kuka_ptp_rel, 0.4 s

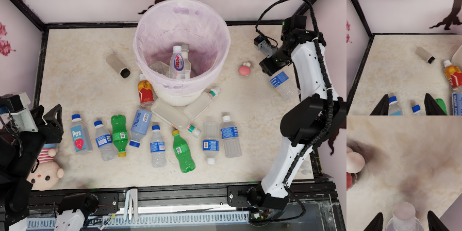R joints -7 140 127 -65 8 -44, 509 -421 50, 17 -17 -97, 53 -82 23, 57. L joints 8 49 53 -34 7 4, 293 323 269, 87 0 -49, 0 -100 0, 45. Camera 155 -2 759, 22 -1 -98, -4 -100 1

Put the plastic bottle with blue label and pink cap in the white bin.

R: PTP_REL {A1 0.00, A2 0.83, A3 -0.25, A4 -1.32, A5 -0.01, A6 0.14}
R: GRIP(55.8)
L: GRIP(45.2)
